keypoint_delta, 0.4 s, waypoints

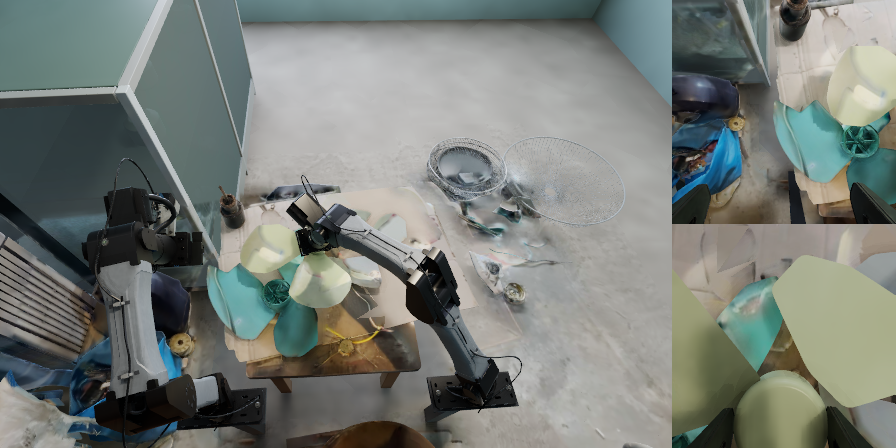R -68 863 527, -20 90 39, 94 7 32, 59. L -348 682 396, -4 88 47, 100 0 7, 92. Camera 987, -1 83 56, 100 1 0

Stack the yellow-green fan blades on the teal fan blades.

R415497414545498535470488507 L500500500
